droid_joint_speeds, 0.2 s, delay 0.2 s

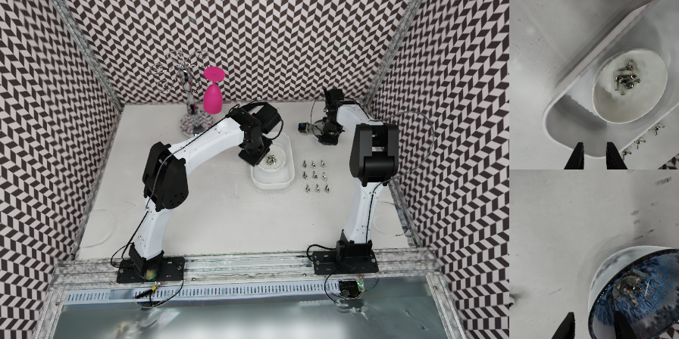R joints 0 120 91 -44 4 -78, 465 -316 65, 29 -6 -96, 93 -22 30, 34. L joints -48 122 113 -64 -2 -96, 330 -43 138, 20 -18 -96, 73 -63 27, 19. Camera -184 -2 891, 53 -3 -85, -4 -100 1

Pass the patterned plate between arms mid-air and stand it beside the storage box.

[0.01, 0.00, 0.01, 0.00, 0.00, 0.01, 1.00, 0.00, 0.00, 0.00, 0.00, 0.00, 0.00, 0.79]
